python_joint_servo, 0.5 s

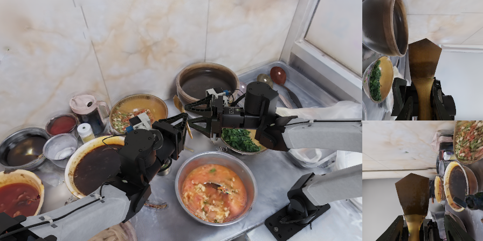R joints 12 67 27 35 -40 88, 315 -165 224, 61 79 -7, -6 -4 -100, 55. L joints -57 108 65 42 4 -92, 296 -137 238, 48 -87 -2, 4 0 100, 27. Camera -74 84 710, 58 -34 -74, -50 -87 0
right.servo_j([0.218, 1.167, 0.469, 0.608, -0.690, 1.538])
right.gripper.move(0.055)
left.servo_j([-1.000, 1.891, 1.142, 0.731, 0.065, -1.601])
left.gripper.move(0.027)

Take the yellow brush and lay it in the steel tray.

right.servo_j([0.240, 1.212, 0.525, 0.623, -0.664, 1.535])
right.gripper.move(0.056)
left.servo_j([-1.000, 1.891, 1.141, 0.731, 0.075, -1.600])
left.gripper.move(0.000)
